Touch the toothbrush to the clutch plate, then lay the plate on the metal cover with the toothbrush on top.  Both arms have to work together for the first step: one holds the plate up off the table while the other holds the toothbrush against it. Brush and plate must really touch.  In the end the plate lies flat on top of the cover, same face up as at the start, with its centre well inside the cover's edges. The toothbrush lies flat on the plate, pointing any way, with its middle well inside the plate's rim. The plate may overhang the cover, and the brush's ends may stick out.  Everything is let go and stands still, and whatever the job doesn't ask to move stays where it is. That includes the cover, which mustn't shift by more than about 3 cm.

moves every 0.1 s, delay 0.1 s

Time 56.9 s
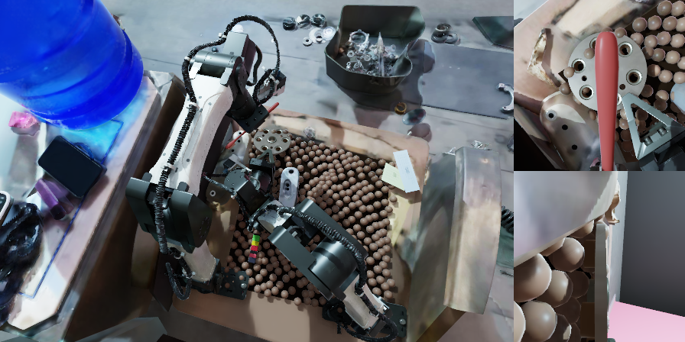C570 R490686328524530592507405530006 L483652333519597513562499421010

R500498500500499500495
hold
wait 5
R498499500
R498499501
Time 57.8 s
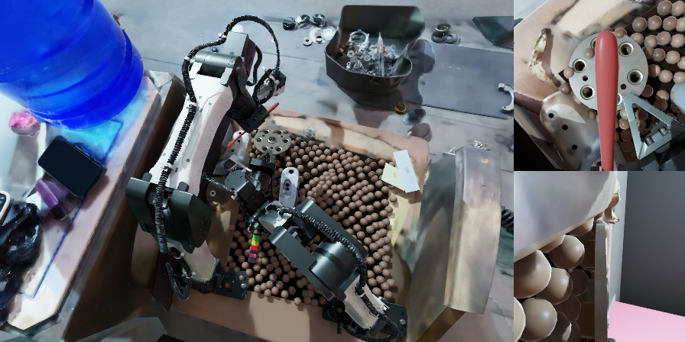C570 R490686328524530592507405530006 L483652333519597513562499421010

R498499501
R498499501
R498499501
hold
hold
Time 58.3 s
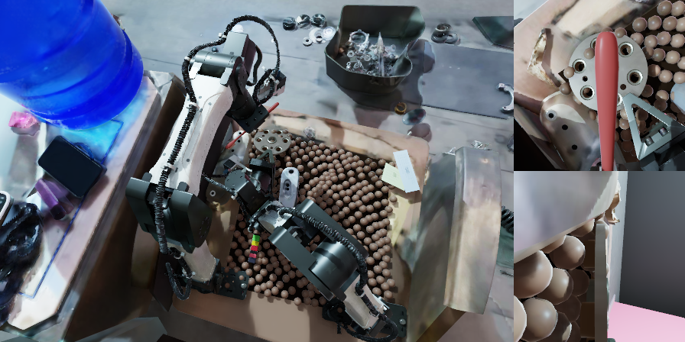C570 R490686328524530592506405530006 L483652333519597513562499421010

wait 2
R499493500
R499486499501498501495
R498473498503496500495
R499464496503494499495
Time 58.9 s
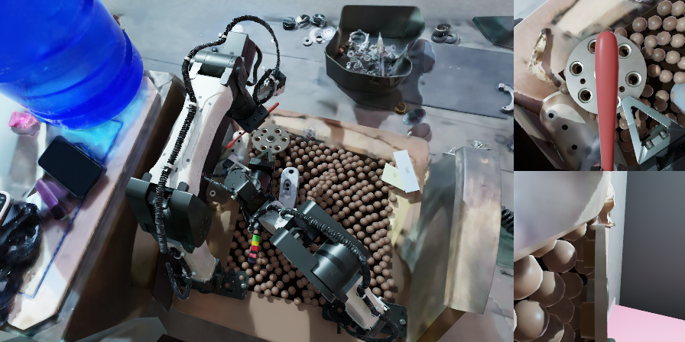C570 R489682328521530593507405529006 L483652333519597513562499421010

R493468494503489499495
R487476492503484499495
R479491490502479499495
R473500489502476498495
